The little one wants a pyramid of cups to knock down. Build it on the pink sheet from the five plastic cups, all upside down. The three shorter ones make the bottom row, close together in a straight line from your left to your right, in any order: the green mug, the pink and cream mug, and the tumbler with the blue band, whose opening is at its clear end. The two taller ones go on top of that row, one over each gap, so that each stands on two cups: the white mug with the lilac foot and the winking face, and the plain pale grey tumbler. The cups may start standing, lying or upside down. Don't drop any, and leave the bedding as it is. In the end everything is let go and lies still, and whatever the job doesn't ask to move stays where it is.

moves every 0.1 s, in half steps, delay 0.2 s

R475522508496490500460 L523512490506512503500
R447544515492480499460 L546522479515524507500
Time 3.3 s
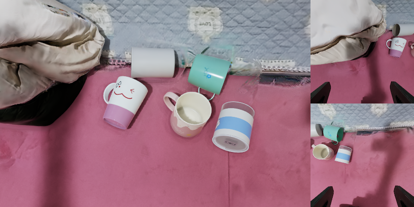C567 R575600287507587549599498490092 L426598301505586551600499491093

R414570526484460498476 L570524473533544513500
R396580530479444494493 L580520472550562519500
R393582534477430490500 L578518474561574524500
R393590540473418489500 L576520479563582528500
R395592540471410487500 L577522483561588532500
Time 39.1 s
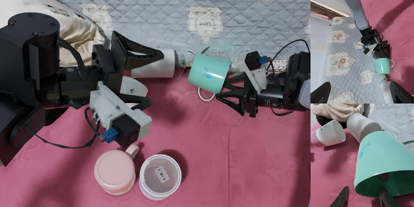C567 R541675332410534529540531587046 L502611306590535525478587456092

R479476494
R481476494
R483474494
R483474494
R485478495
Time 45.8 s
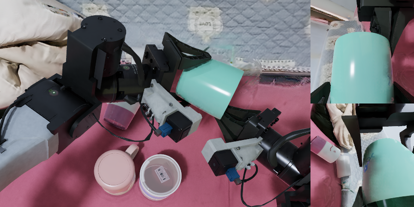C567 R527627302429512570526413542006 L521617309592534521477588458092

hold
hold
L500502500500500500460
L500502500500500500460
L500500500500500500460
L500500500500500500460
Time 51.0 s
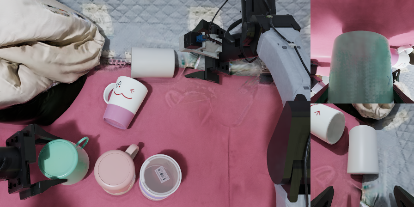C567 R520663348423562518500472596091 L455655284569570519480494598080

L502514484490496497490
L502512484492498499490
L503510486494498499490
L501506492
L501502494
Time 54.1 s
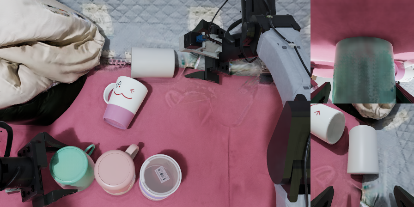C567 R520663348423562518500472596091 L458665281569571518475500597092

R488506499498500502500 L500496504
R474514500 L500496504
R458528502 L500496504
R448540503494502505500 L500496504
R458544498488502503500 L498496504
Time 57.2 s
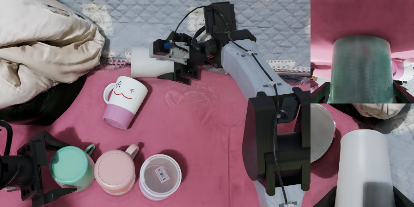C567 R504675351422560517501473596075 L458664282568571518476499597092

R500496500502500500460
R508462515504500500490 L494492501
R517428527506500501490 L486486501500498500500
R514372523512500501490 L476478502
R511336511516498500490 L472474501
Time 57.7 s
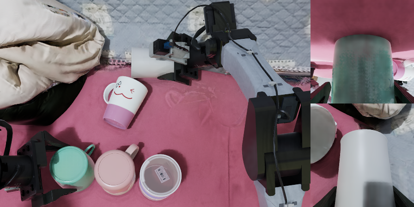C567 R504674350423561516501476597075 L457664281568571517476500597092

R499328464525488484490 L470470503508500499500
R488310435543476468490 L468468505510500499500
R481316407559464450490 L456450500515506505500
R469346384564454438490 L445434493519514508500
R474402374563452426490 L453438496541544530500
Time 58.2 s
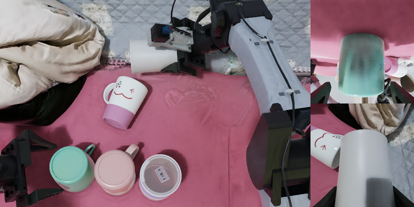C567 R504652343429569512492475596075 L451658280568571517473503596092

R488442377560452418490 L466454499561572552500
R501462381560454414490 L474466497562582564500
R507464387562456412490 L475470490556582565500
R509462389566456413490 L473482489539562554500
R512462392568458413490 L473488489526546542500
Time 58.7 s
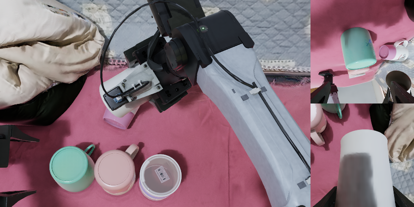C567 R494635314460590520444459572075 L445646279557580517506475597092

R514466396568460413490 L477496492515528529500
R515468402568464415490 L485500495510516517500
R520474414567470421490 L492502497505510512500
R521474426566474429490 L494500497503506508500
R529470467554488451490 L496500496503504506500
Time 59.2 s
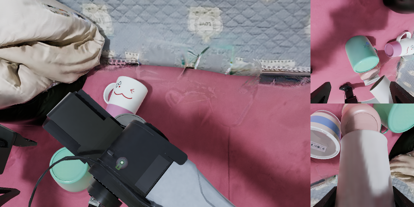C567 R488634285497590544407482531075 L442643278545588516533466588092

R530466503543500472490 L496500498503502506500
R528464523533508489490
R524470522524508496490
R518474516516506498490
R515478511512506501490
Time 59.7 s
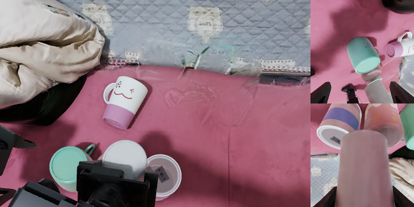C567 R490634276514576563402504517075 L441643278543589516536467587092

R513478509512504501490
R513478509510504501490
R513480507508504501490
R509484505506502503490
R504490504
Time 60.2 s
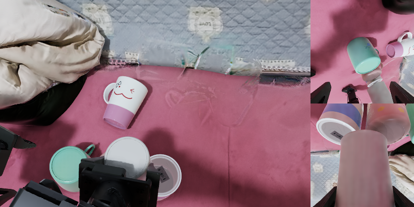C567 R491633278516573566402504519075 L441643278543589516536467587092

R504496502
hold
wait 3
R502516498
R504528498502500500490
R504534500
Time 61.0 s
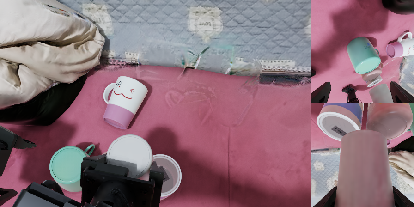C567 R492631278516572568402503520075 L441643278543589516536467587092

R502532500
R498522502
R498516502
R496506502
R498504502
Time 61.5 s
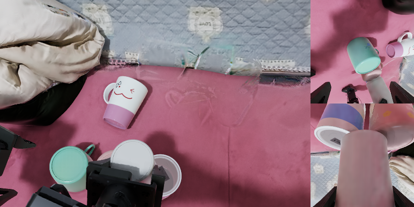C567 R492638278516572568402503520075 L441643278543589516536467587092

hold
hold
R498500502502500502518
R498500502502500502518
R500500500502500500515
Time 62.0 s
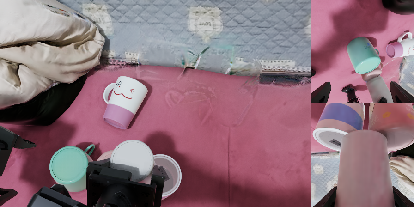C567 R492639278516571568402503520076 L441643278543589516536467587092

hold
hold
hold
R493492491 L521502514504512504492
R488482483500500504500 L543502530509524505492
R481468472 L564496558522544516500
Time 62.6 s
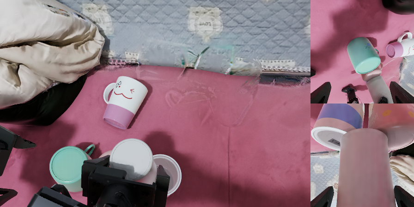C567 R492639278516571569402503520092 L442643278543589516538466586088

R475454466501498508500 L572490579531558525500
R472436457503500510500 L571486592541568534500
R475430448503504512500 L563490590546576540500
R499438464504522526500 L554506585548582544500
R525454486506540538500 L550518586551588545500
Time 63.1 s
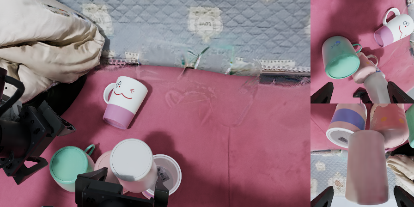C567 R492632271517571568402505518092 L458642290540590516569458559084

R557466505507562554500 L548536582553590547500
R575462511509576569500 L548548582555592549500
R590470517509588575500 L545556574551586545500
R596482517509590573500 L540564564545580546500
R586492514507582568500 L524554544534560537500
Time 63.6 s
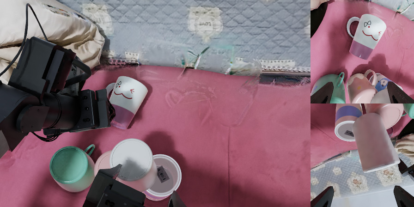C567 R500622269517572568414477545092 L473647306531591528595468498084

R582494512506574560500 L511544527523544530500
R561494506502554544500 L497530514514526521500
R541498504501538532500 L495524509508514515500
R518506500498520518500 L492524503501508512500
R506510499495510511500 L492522503501504510500
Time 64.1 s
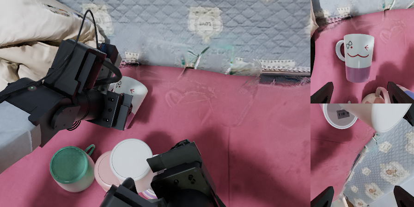C567 R518617272520574564458447574092 L479652313528588537592486463084

R498510500495506507500 L492522503499502508500
R498508500494504505500 L492520501499502508500
R498508500494502503500 L494518501
R498506500 L496510500
R496506500 L498504500
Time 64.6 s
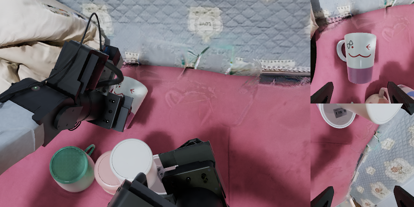C567 R520617272520575563465445576092 L479654313526589537591490461084

R496504500
R496502500
hold
hold
hold
